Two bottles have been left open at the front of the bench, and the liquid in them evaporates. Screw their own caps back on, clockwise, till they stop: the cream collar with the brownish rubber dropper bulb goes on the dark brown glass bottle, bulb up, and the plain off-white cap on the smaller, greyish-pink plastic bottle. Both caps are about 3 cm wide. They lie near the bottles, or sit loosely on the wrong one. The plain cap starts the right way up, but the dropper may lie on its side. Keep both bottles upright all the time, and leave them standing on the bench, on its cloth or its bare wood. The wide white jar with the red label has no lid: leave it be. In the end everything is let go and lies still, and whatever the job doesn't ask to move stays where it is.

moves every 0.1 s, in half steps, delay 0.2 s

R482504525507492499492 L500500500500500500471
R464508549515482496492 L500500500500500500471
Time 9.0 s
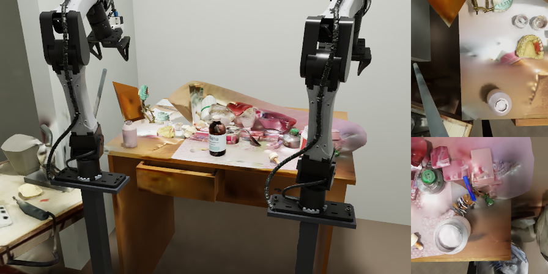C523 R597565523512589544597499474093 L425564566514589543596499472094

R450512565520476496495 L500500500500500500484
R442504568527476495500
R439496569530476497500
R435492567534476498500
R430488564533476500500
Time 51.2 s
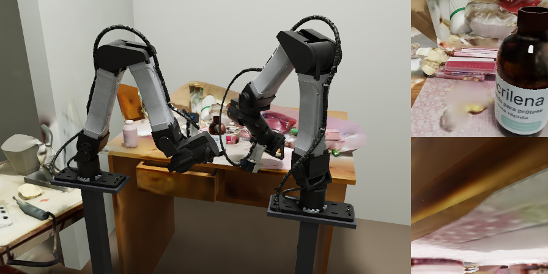C523 R558633525552578535443501582028 L495621529523512597597502477084

R495518506
R496518505 L497502501
R496514505
R495508506
R495504506
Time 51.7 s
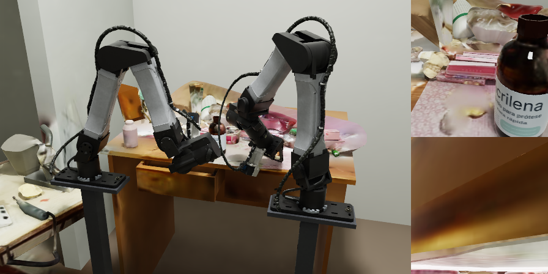C523 R558635526552577536442502581028 L495621529521510597598501479084

R495504506
R495504506
R495504506
R496504505
R496504505
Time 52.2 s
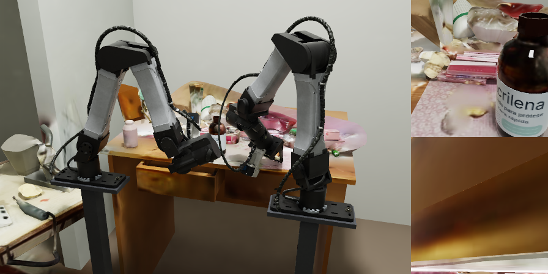C523 R558636526553577536441502581028 L495621529521510597598502479084

R496504503
R496504503
R496504503
R496504503
R496504503
R496502503
R496502503
R496504503
R496504503
R496504503
R496502503501500503533
R496502503501500503533
R496502503501500503527
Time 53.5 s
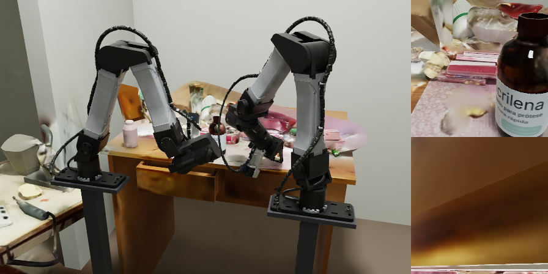C523 R558636526553576538441502580032 L495621529521510597598502479084

R503500495
R503500493
R503500493
R496486489
R492474485
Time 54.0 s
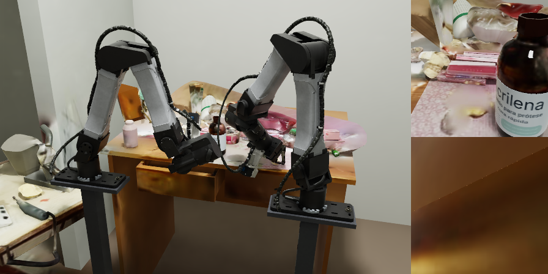C523 R557636527552576539440499580060 L495621529521510597598502479084

R487456481490500506500
R480440482488502516500
R482432491485504528500
R490438493478504534500
R502452490470504535500
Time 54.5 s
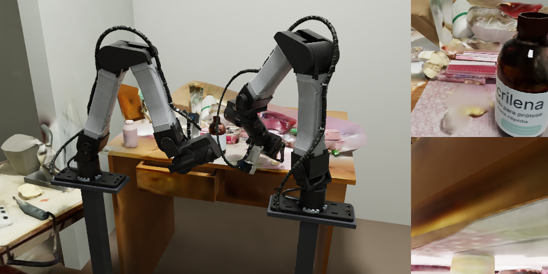C523 R554632525547580536440500580060 L495621529521510597598502479084

R504462486467500537500
R500468487466498539500 L511500494501502498500
R497470488468496540500 L525498490501504498500
R494476490477494529500 L524498491
R494480490478492527500 L527494489
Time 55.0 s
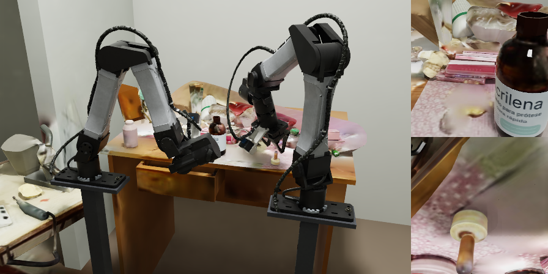C523 R555625526526595518445499583060 L496621529522510597598501478084

R494486490480494524500 L525494490500504500500
R495484496482496525500 L526496488
R497488496485496517500 L515498492
R496490494487496514500 L514500493501504503500
R496490494488496512500 L512500493
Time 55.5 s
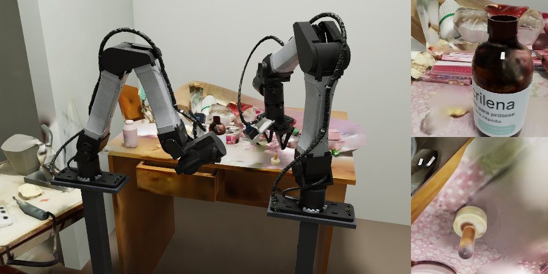C523 R555623526512599509444499583060 L501620527523509597597499477084

R500490496489498515500 L515500492
R503490499489498515500 L515500492501504503500
R501490498490498513500 L515498492
R498490499492498507500 L510498494
R497490496494498504500 L507500494
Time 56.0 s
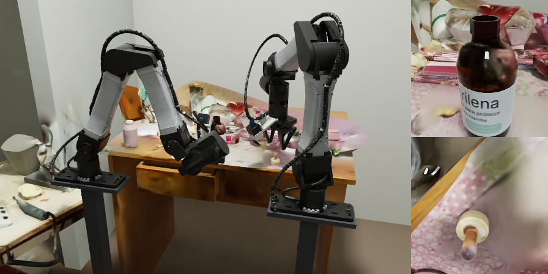C523 R556623526503600503444499583060 L504620526525509596597500475084

R497488496 L504498495
R499488497 L504500497
R501488498
R501492498
R502496496
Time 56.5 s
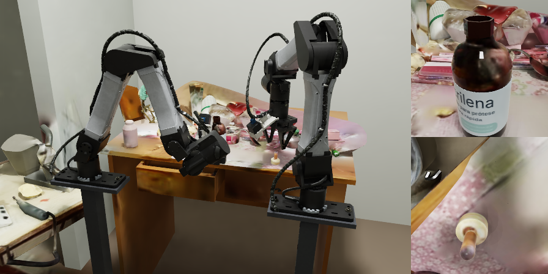C523 R555623526501600501443500582060 L505620525525509596597501475084

R502498496
hold
hold
hold
hold
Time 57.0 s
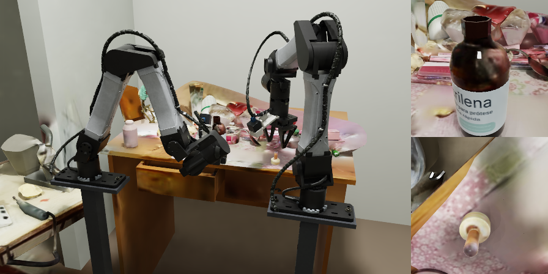C523 R555622525501600499443501582060 L505620525526509596597501474084

R498526504504500502500
R498548504508500502500
R498560504508500502500
R499558502
R498548508506500501500
R497540505
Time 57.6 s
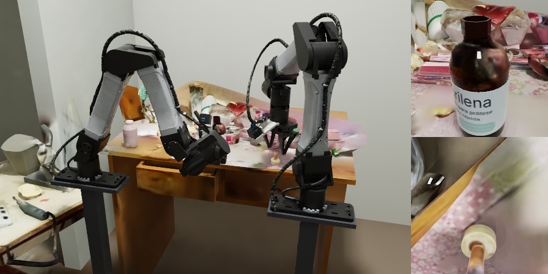C523 R556628524501600500443501582060 L505620525526509596597501474084

R499536502
R500532500502500501500
R498526499
R499526497
R501524494500500500500
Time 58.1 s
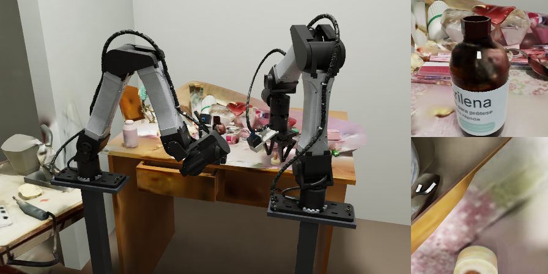C523 R555634525500600501443499582060 L505620525526509596597501474084

R502526492
R501522494
R501518494
R500512496
R500510496
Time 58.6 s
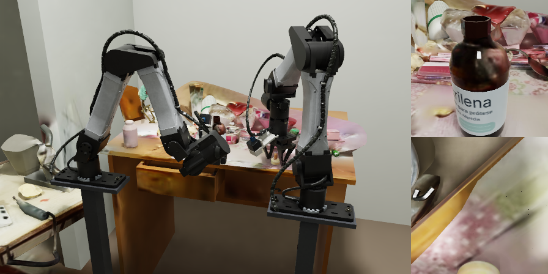C523 R555637524500600501443500582060 L505620525526509596597501474084

R501510494
R501510494
R500508496
R501508494
R500508496
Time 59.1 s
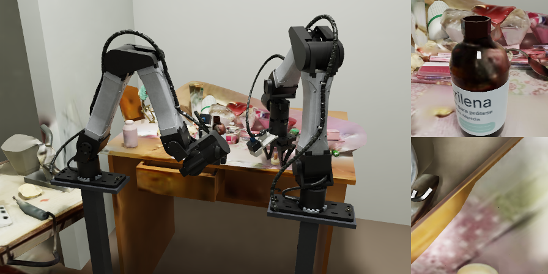C523 R555637524500600501443499582060 L505620525526509596597501474084

R500508496
R500508496
R500508496
R500508496
R500508496
R500508496
R500508496
R500508496498500499460
R500508496498500499460
R499508497500500500460
R499506497500500500473
R499506497500500500473
R499506497500500500473
